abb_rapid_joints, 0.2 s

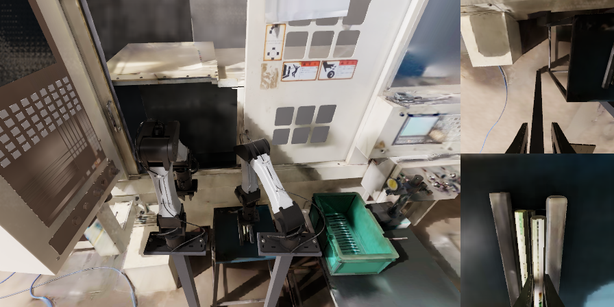R joints 27 152 49 16 1 23, 242 -77 -89, 6 0 -100, 6 -100 0, 12. L joints 1 95 37 -30 0 -3, 232 199 127, 4 1 -100, 6 -100 0, 26. Camera -410 1 890, 78 1 -62, 1 -100 0
T_ROB_R: MoveAbsJ [26.9,152.0,49.0,15.9,1.4,23.2], vmax, fine, tool0;
T_ROB_R: g_MoveTo 11.6;
T_ROB_L: MoveAbsJ [0.8,94.5,36.8,-29.9,-0.2,-2.7], vmax, fine, tool0;
T_ROB_L: g_MoveTo 26.1;

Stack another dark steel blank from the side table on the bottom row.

T_ROB_R: MoveAbsJ [27.4,153.7,50.1,16.7,1.1,23.3], vmax, fine, tool0;
T_ROB_R: g_MoveTo 0.0;
